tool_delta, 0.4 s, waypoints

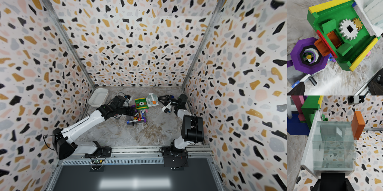R 142 641 493, -95 -1 30, 1 -100 1, 32. L -83 664 392, 58 70 41, 81 -45 -39, 93. Camera 898, 1 77 64, 100 -1 0

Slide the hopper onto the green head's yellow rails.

R501503500500499499468 L500500500500500500501
